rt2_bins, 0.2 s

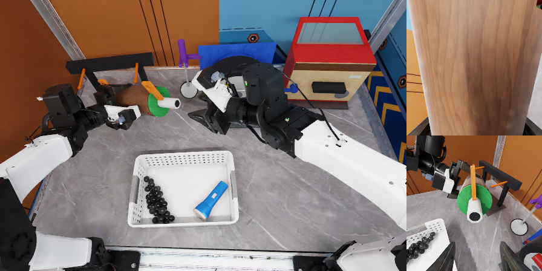R 344 41 263, 39 85 -35, 92 -40 5, 55. L 424 243 194, 71 -63 -32, -50 -13 -86, 83. Camera -5 -11 720, 50 7 -86, 3 -100 -6

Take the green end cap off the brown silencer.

0 128 133 129 128 127 129 113 128 128 128 128 129 128 145
